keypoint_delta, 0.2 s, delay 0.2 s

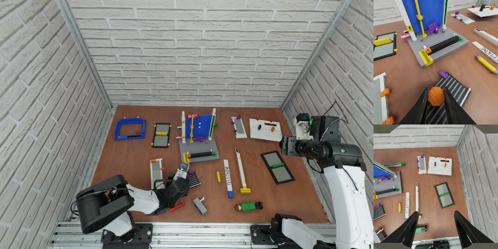R 407 600 379, 8 80 60, 100 -3 -9, 66. L -6 845 355, 32 54 78, 92 3 -39, 26. Camera 897, 1 78 62, 100 -1 0

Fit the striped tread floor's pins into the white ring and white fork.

R477522523476506492514473533 L518455519516490493543492491
